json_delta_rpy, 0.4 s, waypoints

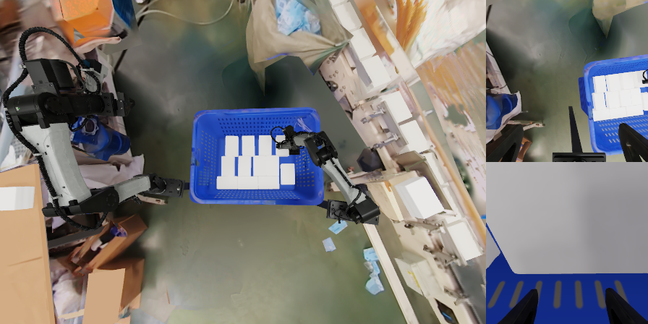R 336 -226 463, 1 -16 -99, 99 10 -1, 64. L 271 475 1177, 46 -1 -89, 0 -100 2, 94. Camera 59 -3 1757, 11 8 -99, 13 -99 -6

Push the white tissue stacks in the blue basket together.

{"right": {"position": {"x": 0.6, "y": -6.0, "z": -11.5}, "rotation": {"roll": -2.0, "pitch": -0.6, "yaw": -0.5}}, "left": {"position": {"x": -0.2, "y": 0.0, "z": 0.2}}}
